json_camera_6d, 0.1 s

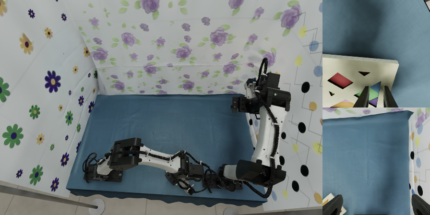R 376 0 781, 3 12 99, 100 7 -4, 94. L 70 359 896, -7 49 87, -75 55 -36, 20. Camera 967, 0 -55 -83
{"right": {"position": [0.376, 0.000, 0.781], "rotation": [0.071, -0.991, 0.115, 0.997, 0.067, -0.036], "gripper": 0.094}, "left": {"position": [0.070, 0.359, 0.896], "rotation": [0.653, 0.681, -0.333, -0.755, 0.545, -0.365], "gripper": 0.020}}

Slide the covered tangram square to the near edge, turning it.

{"right": {"position": [0.376, 0.000, 0.781], "rotation": [0.071, -0.991, 0.115, 0.997, 0.067, -0.036], "gripper": 0.094}, "left": {"position": [0.075, 0.335, 0.879], "rotation": [0.780, 0.544, -0.308, -0.625, 0.666, -0.407], "gripper": 0.027}}
